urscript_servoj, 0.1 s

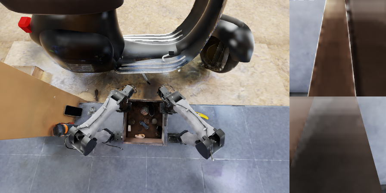R joints 33 84 68 -79 -3 34, 182 -138 142, -11 0 -99, -3 -100 0, 20. L joints -32 84 69 -79 3 -30, 188 150 141, -10 2 -99, -2 -100 -2, 10. Camera 55 2 897, 30 1 -95, 2 -100 -1
servoj([0.5681, 1.4640, 1.1935, -1.3775, -0.0466, 0.5965]) # right
rq_move(198) # right
servoj([-0.5534, 1.4676, 1.1964, -1.3859, 0.0489, -0.5288]) # left
rq_move(228) # left

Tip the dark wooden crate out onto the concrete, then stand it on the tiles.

servoj([0.5760, 1.3977, 1.3903, -1.4816, 0.0610, 0.5879]) # right
rq_move(255) # right
servoj([-0.5692, 1.3994, 1.3850, -1.4795, -0.0354, -0.5480]) # left
rq_move(255) # left
